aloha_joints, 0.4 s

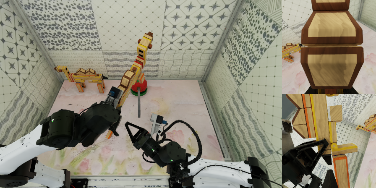R joints 75 50 30 40 23 59, 155 -18 359, 62 73 30, 47 -4 -88, 0. L joints -75 84 110 -69 -48 -20, 211 29 402, 83 -28 -48, -42 -88 -21, 31. Camera -107 -68 869, 63 0 -77, -1 -100 0
[-1.305, 1.465, 1.920, -1.213, -0.833, -0.356, 0.34, 1.308, 0.872, 0.517, 0.705, 0.403, 1.023, 0.00]

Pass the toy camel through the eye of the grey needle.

[-1.305, 1.465, 1.920, -1.213, -0.833, -0.357, 0.00, 1.641, 1.051, 0.639, 0.695, 0.883, 0.919, 0.00]
